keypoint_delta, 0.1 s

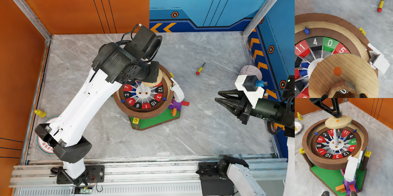R 229 499 195, -78 43 46, 52 2 86, 20. L 8 543 302, 29 88 37, 95 -21 -24, 31. Camera 837, 0 93 36, 100 0 0

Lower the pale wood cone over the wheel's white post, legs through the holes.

R500499499499505494504506502 L496529497427520506485498494
